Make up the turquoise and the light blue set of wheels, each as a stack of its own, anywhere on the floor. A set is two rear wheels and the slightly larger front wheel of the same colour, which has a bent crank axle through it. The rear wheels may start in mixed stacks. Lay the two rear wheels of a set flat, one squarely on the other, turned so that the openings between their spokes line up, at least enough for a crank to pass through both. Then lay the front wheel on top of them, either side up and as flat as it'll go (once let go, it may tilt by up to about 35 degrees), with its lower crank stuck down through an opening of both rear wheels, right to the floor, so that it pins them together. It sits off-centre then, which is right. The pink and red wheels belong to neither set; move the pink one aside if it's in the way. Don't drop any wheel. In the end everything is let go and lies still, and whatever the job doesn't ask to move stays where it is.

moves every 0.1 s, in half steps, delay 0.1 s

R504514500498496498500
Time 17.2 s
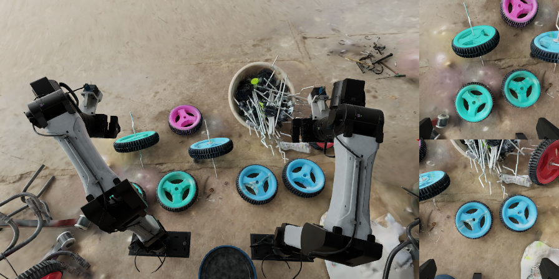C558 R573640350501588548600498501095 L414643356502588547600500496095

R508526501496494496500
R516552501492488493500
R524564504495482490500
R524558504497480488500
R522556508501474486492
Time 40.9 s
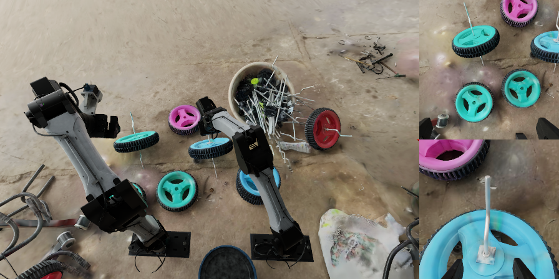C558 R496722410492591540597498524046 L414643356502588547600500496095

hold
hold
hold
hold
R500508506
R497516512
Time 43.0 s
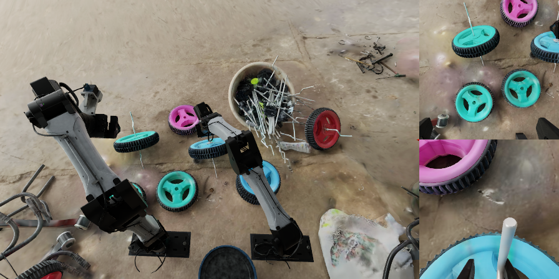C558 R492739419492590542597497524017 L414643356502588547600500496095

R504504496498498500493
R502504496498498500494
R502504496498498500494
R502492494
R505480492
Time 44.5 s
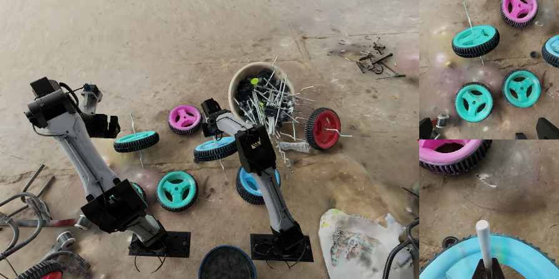C558 R500724409488592538595499532007 L414643356502588547600500496095

R483340521535488522494
R490326501534482526494
R492340495531484522494
R485352513529490520494
R485338511536486525494
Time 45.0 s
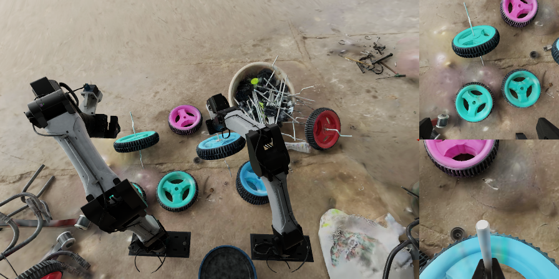C558 R502710407480588543592503538007 L414643356502588547600500496095

R493328489536482527494
R495342488532484524494
R487354507533488522494
R490346499538486525494
R502340470540480527494
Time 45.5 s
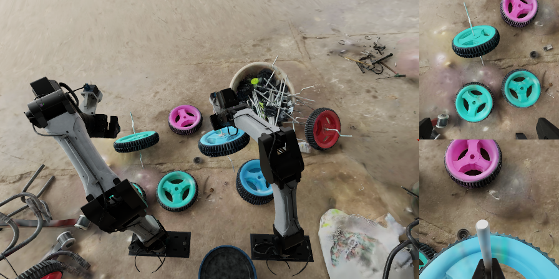C558 R505697404471583548590506544007 L414643356502588547600500496095

R502352470536482525494
R512334465544480527494
R497354490542484525494
R509360463544480527494
R513374455544480527494
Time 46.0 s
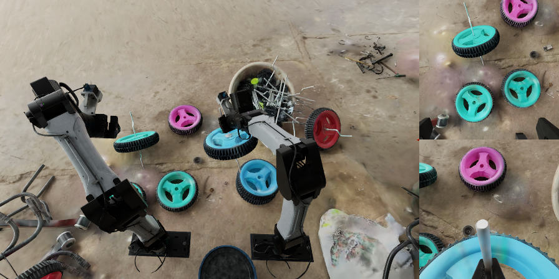C558 R511686395462576553586508551007 L414643356502588547600500496095

R522384439546478527494
R522384443548478527494
R518386449552478528494
R516392449554478526494
R518398447554478526494
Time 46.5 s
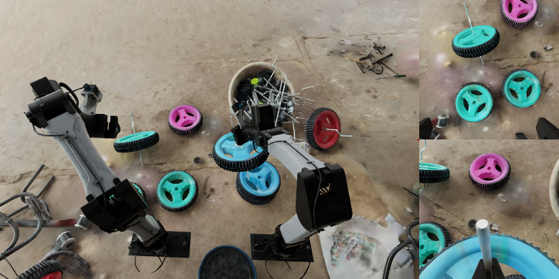C558 R521682381452567557582510557007 L414643356502588547600500496095

R518402445554478524494
R520402445554478524494
R516404449553478522494
R502406466549478517494
R496410472547478515494
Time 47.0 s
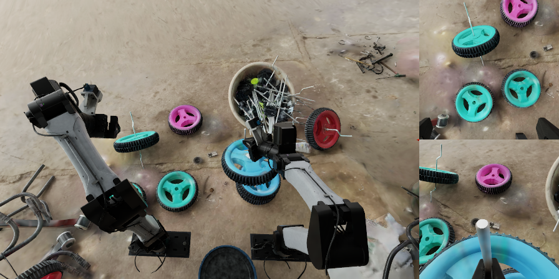C558 R531680367445555563578509561007 L414643356502588547600500496095

R492414473545480515494
R496420472541482513494
R496422476539484513494
R491422481537484511494
R491426485537484511494
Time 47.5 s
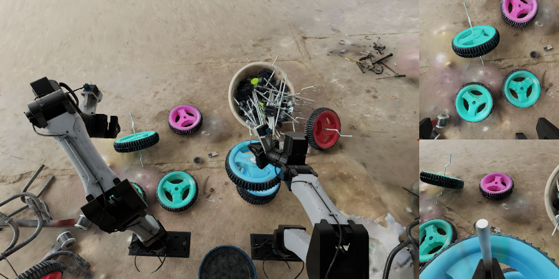C558 R535678361440547565576507564007 L414643356502588547600500496095

R489428487535484508494
R489428487535484508494
R489428487536484506494
R489430485534484506494
R487432491532486506494
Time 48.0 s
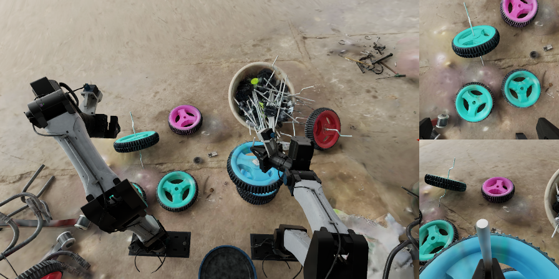C558 R536677358438543566575506566007 L414643356502588547600500496095

R484434495530486506494
R482438497528486506494
R482438499528488506494
R482440499528488504494
R484440499528488504494
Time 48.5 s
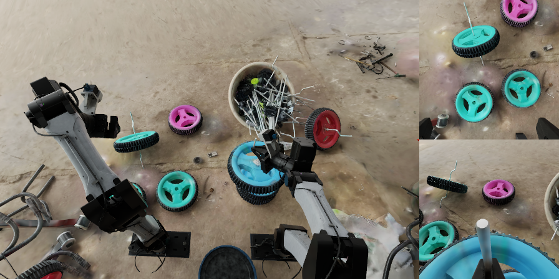C558 R537676357437541566574506567007 L414643356502588547600500496095

R484444501526490504494
R488456503520492503494
R494472504514496501494
R500486506506500500494
R502492504
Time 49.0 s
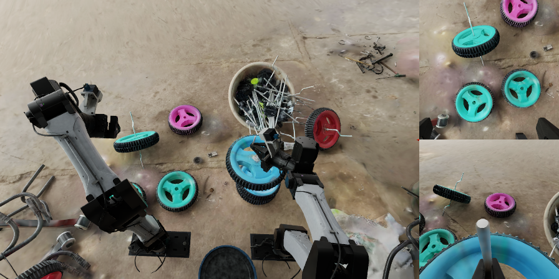C558 R535669357433533567570499571007 L414643356502588547600500496095

R502496504
R502498502
R502498502
hold
hold
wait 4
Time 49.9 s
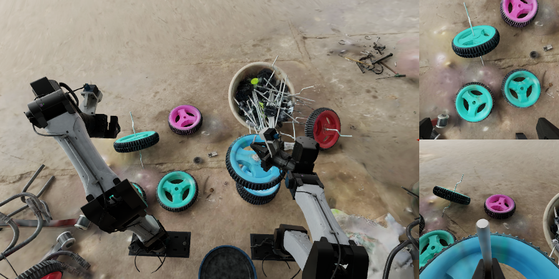C558 R535669357433532567571499571007 L414643356502588547600500496095

hold
hold
hold
R498498504504498502494
R496498506508496503494
R493518510510492505494
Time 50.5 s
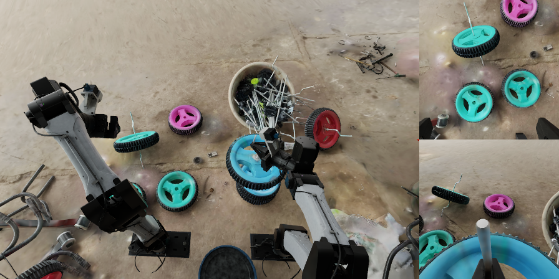C558 R535669358434532568571499570007 L414643356502588547600500496095

R493540510508490505494
R494568506502490504494
R496582498498492504494
R499574492502494502494
R499564490504494502494
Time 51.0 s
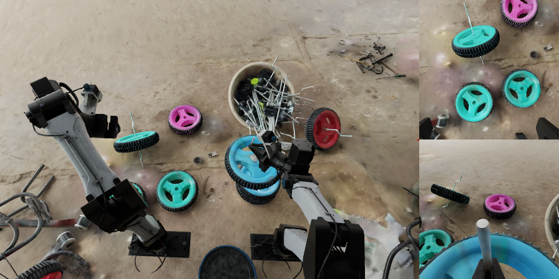C558 R535677360432530567570499572007 L414643356502588547600500496095

R501554490506494502494
R505550492506494500494
R507552490506496500494
R507554488506496500494
R505560484502496498494
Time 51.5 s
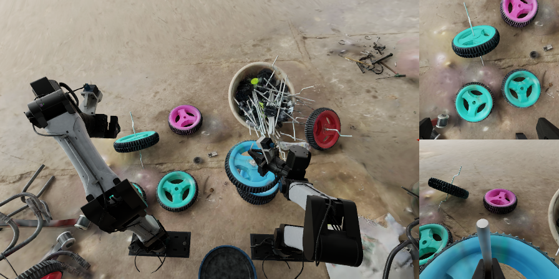C558 R536687360432530567570499572007 L414643356502588547600500496095

R505564484500496498494
R499564486498498494494
R493568487495498492494
R485564491493500487494
R478564492491500483494
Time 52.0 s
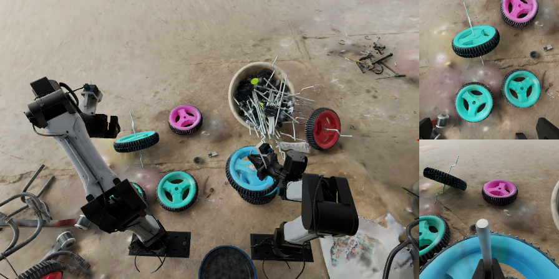C558 R536697361433533566570500571007 L414643356502588547600500496095

R474562494491500483494
R476560498489500481494
R482556503491502481494
R485548507493502481494
R490546505493502483494
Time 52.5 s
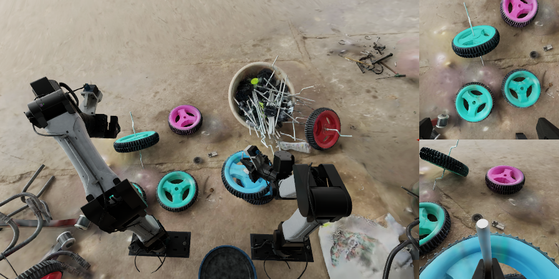C558 R530706361435543563569498573007 L414643356502588547600500496095

R496538498495502488494
R498536496495502490494
R498536494495500490494
R494536496495500490494
R492534495495498490494
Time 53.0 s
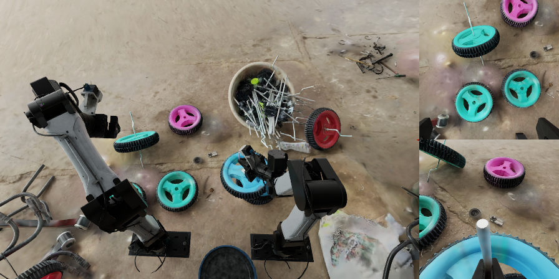C558 R528710363438547562569495572007 L414643356502588547600500496095

R492532495495500490494
R496532494495500492494
R501530490495500492494
R505530488494500494494
R505524488494500496494
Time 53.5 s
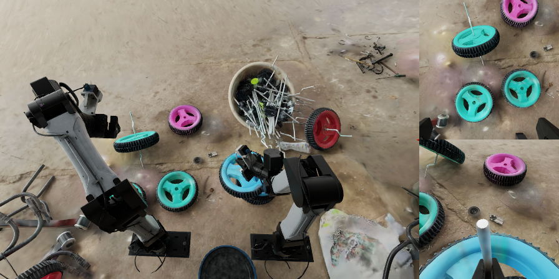C558 R526711364439550562569493573007 L414643356502588547600500496095

R503524488494498496494
R503522488494498496494
R503524486494498496494
R503522486494498496494
R503518488
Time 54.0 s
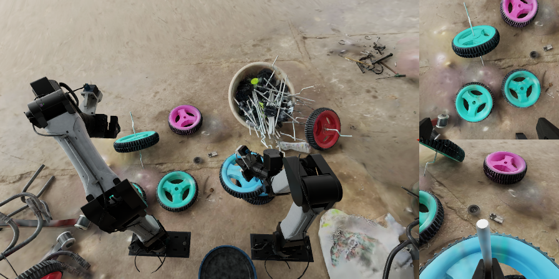C558 R526713364440551561568493573007 L414643356502588547600500496095

R503512490
R503508492
R503508492
R503506492
R502506494
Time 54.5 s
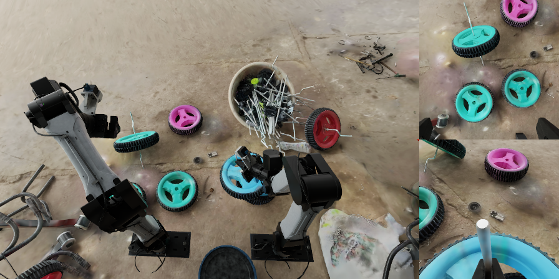C558 R526714363440552561567493573007 L414643356502588547600500496095

R502504494
hold
hold
hold
hold
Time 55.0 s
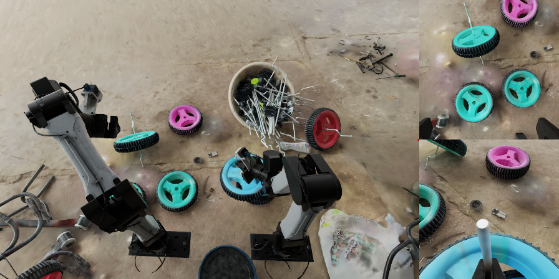C558 R526715362440553560567493574007 L414643356502588547600500496095

hold
R498498500502500502540 L504516496498498498500
R500498500502500502540 L508530495496496498500
R500500500500500502540 L515556489492490495500
R501510492494500500515 L519566487492486497500
R499514490492500499508 L517568487492484499500
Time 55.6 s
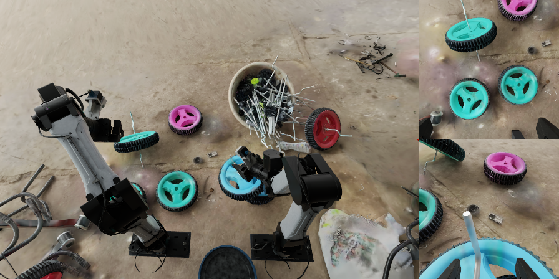C558 R526713363440550562567491573055 L416650354505590543600496497095

R499514490492500499500 L513568491494482500492
R501514490492502499500 L509570493494480502492
R503512492492502499500 L511574493494478502500
R502510494494502500500 L504550496498482502500
R502504494 L504550496498482502500
